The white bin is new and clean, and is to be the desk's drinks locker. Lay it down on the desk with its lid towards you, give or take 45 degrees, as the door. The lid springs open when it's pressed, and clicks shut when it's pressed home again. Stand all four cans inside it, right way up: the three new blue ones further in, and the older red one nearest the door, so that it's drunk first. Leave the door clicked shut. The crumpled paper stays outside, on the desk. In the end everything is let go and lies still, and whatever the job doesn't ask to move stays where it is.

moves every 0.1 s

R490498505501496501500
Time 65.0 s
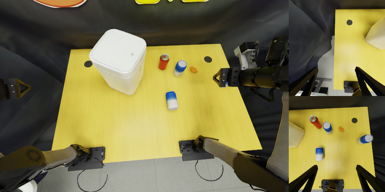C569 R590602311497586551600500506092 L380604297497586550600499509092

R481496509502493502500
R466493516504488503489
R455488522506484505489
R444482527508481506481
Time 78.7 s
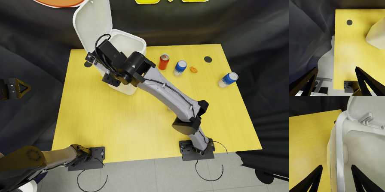C569 R468614326459576550541466585069 L380604297497586550600499509092

hold
R502497500
R501497499
R501497499
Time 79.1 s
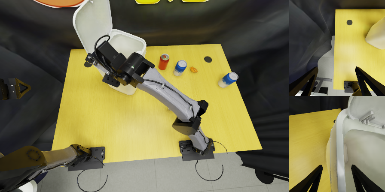C569 R468615326460576551541465584069 L380604297497586550600499509092

R501497499
R501497499
R502494499499500501482
R503491498499500501482
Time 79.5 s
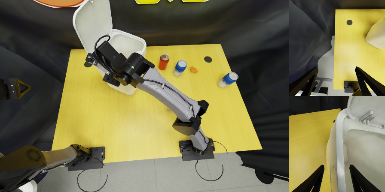C569 R468614326460576551541465584057 L380604297497586550600499509092

R503491498499499501460
R500495499499499501460
R499501500499499500464
R502501505502500498477
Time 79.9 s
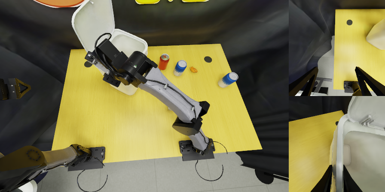C569 R468612323457576548543471585023 L380604297497586550600499509092

R503501508504499496478
R504501508504500496479
R504500508504500496479
R505492502505499497490
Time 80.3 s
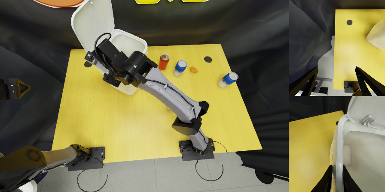C569 R468612323457577547543471586022 L380604297497586550600499509092

R506485496505499499490
R507476490506499500490
R510468486506499502490
R514461478505500503490
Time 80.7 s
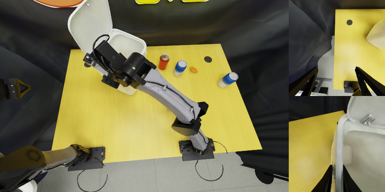C569 R467613321457577546541471587021 L380604297497586550600499509092

R519455474504500505490
R525453468502501508481
R528449464501502511483
R526446461500503515485
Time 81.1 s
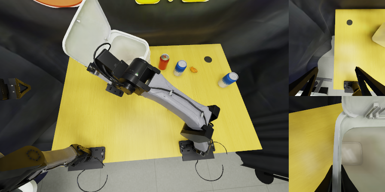C569 R474614311462583541538474589015 L380604297497586550600499509092

R519444460499503519486
R513447460498502521486
R510451461497501522486
R506458468497501522490
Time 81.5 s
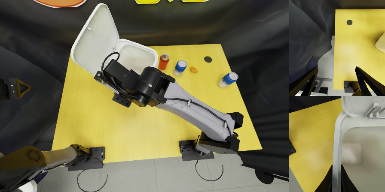C569 R481613299462586535541481589015 L380604297497586550600499509092

R503464474497501521490
R499470481498501520490
R496475484498500518490
R495479484497499516490
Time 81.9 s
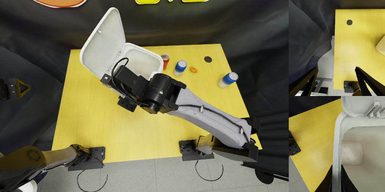C569 R485613296459584534544486589014 L380604297497586550600499509092

R495484484496498514490
R495487484495498513490
R495490484495498512490
R495492484494497511490
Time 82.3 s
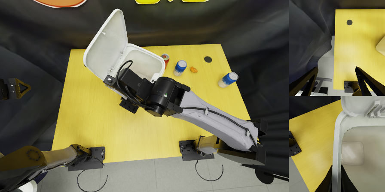C569 R486614295457583534545487588014 L380604297497586550600499509092

R494491485494497511490
R494493485494497510490
R494496484493497509490
R494499484492497509490
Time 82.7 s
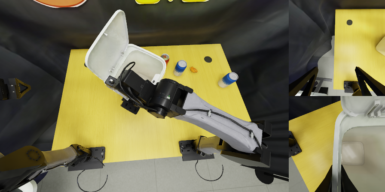C569 R487614294455582535546488588014 L380604297497586550600499509092

R494501484492497508490
R494501484492497508490
R493500485491497507490
R493500485491497507490
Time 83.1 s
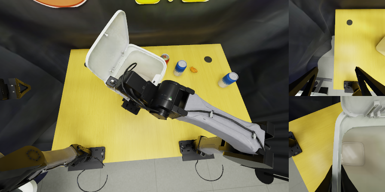C569 R487614294454582535546488588014 L380604297497586550600499509092

R494500485491497506490
R494500485491497506490
R493500484491497506490
R494500485491497506490
R494500485491497506490
R494501485491497506490
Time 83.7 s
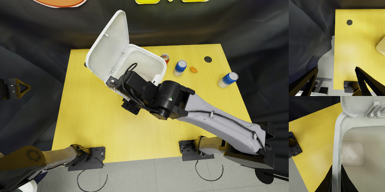C569 R487614294454581535546488588014 L380604297497586550600499509092

R493500485491497506490
R493500485491497506490
R493501485491497505490
R493501486491497505490
R494493487491497505490
R494485488491497505490
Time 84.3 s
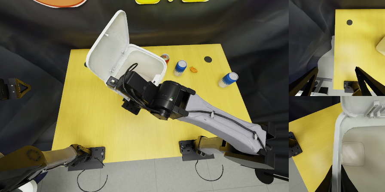C569 R487614293453581534546489588014 L380604297497586550600499509092

R495478490491497505490
R496473494494498505490
R499476500498498504490
R501479506502499504490
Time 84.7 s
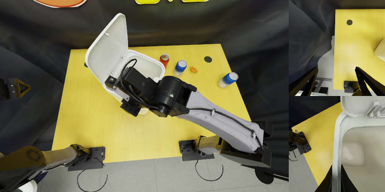C569 R486612289451584523544501590014 L380604297497586550600499509092

R501485510504499504490
R501491511505499504490
R501496510506499503490
R500501509506499503490
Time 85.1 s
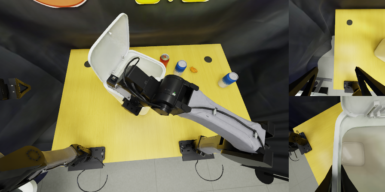C569 R487612290450584523545502590014 L380604297497586550600499509092

R499503509506499502490
R498506510506499501490
R497505510505499501540
R498505510505499500540
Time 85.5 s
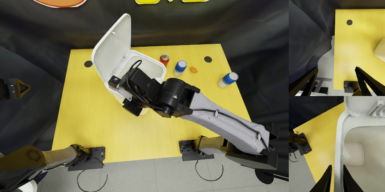C569 R487614290448582524544502590038 L380604297497586550600499509092

R498502509505499499540
R499497509505499500518
R499496509505499500511
R499496508505499500500
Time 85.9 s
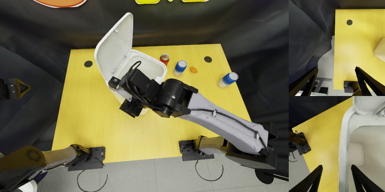C569 R487615290449582524544501590069 L380604297497586550600499509092

R503485507507501503500
R507475504508504507500
R515461496509505511500
R523447488510506516500
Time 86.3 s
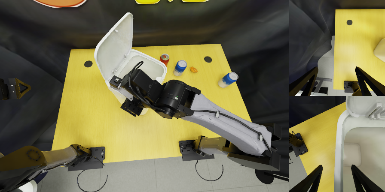C569 R489612292448580530546497589069 L380604297497586550600499509092

R530438489509505518500
R533439492507503517500
R532457509503502509495
R533476525499501501495
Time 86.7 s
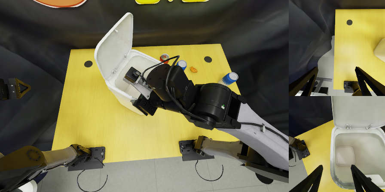C569 R499597293439569539551496586066 L380604297497586550600499509092

R533487536497500496495
R530493535496496494500
R527500533495494493500
R526501532495492493500
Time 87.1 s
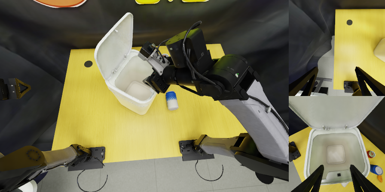C569 R510594311445573542555494583063 L380604297497586550600499509092

R524501533496492495500
R522500534497492497500
R513506535498492498500
R505510537499492499500
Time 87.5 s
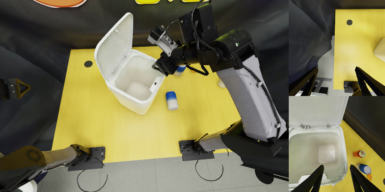C569 R518595328449575542555491583063 L380604297497586550600499509092

R494515527498493500500
R487515519498494500500
R487505506499494502500
R489495501501495503500
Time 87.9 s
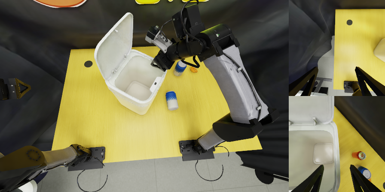C569 R517603335451579537552492585063 L380604297497586550600499509092

R491489498502496504500
R491488498502497505500
R492489497502497505500
R492489497501497504500
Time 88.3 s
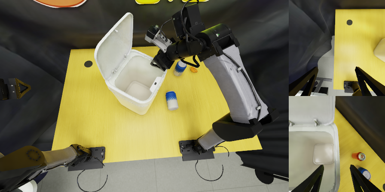C569 R516602335450578537551492585063 L380604297497586550600499509092

R493491497501497504500
R495493497501498503500
R498500498
R499501498
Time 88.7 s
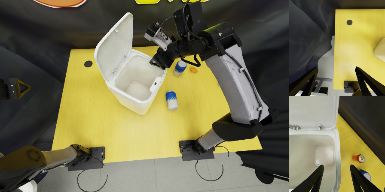C569 R515600335447576538550493586063 L380604297497586550600499509092

hold
hold
hold
hold
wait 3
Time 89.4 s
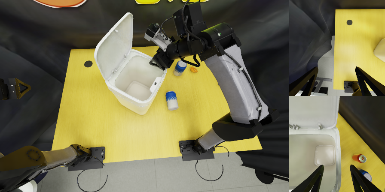C569 R515601335447576537550493586063 L380604297497586550600499509092

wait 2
R501509502498502495500
R502518504496503492500
R502519504496503492500
R500525504494503490500
R500526502493503490500
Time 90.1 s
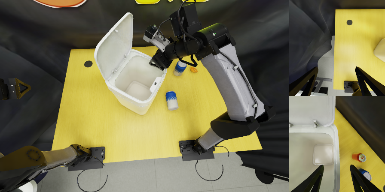C569 R515604336451579537551492586063 L380604297497586550600499509092

R500526502493503490500
R501522500494503492500
R501518500495503493500
R501516500496502493500
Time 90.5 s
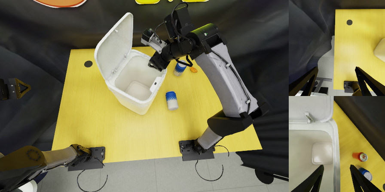C569 R514608337454582535551491586063 L380604297496586550600499509092

R500518500495502493500
R499520500495502493500
R499520500495502493500
R500517499495502494500
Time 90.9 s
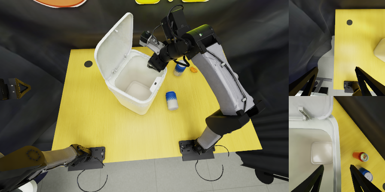C569 R514610338457583534551491586063 L380604297496586550600499509092

R501515499495503495500
R502513499495503495500
R502512498496502495500
R502511498496502496500
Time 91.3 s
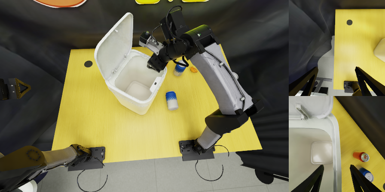C569 R513611338457584534551491586063 L380604297496586550600499509092

R502511498496502496500
R501509498496502497500
R501506499497502497500
R501501499
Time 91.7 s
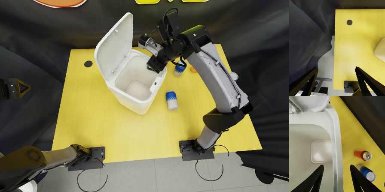C569 R513614338461586531552493585063 L380604297496586550600499509092

R501499499
hold
hold
hold
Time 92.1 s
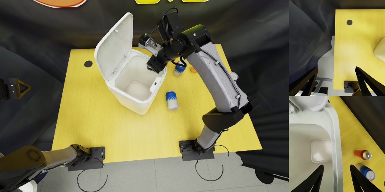C569 R514614337461587531552493585063 L380604297496586550600499509092

R500499500500500501460
R500499500500500501460
R500499500500500501460
R500499500501500500476
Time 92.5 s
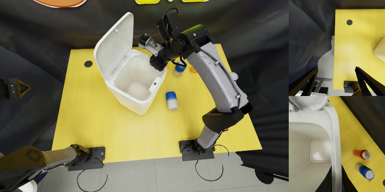C569 R514614338462587532553492585013 L380604297496586550600499509092

R500499499500500501488
R499499499500499501488
R499499499500499501488
R497491492501497501490
R495482485502495501490
R492472476505492501490
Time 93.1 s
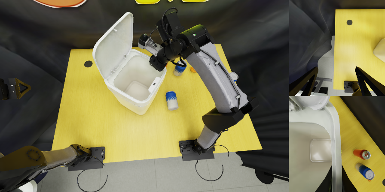C569 R514614337463587532552491585013 L380604297496586550600499509092

R490461468506490501490
R489452465509487502490
R491445465512485503490
R492443472515485505490
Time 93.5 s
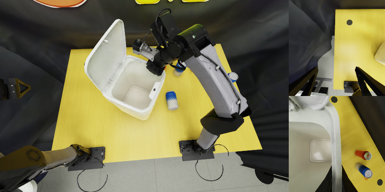C569 R510610328464589529541487591013 L380604297496586550600499509092

R493440478518486506490
R494435483521486508490
R493432484523486509490
R494432486523487509490
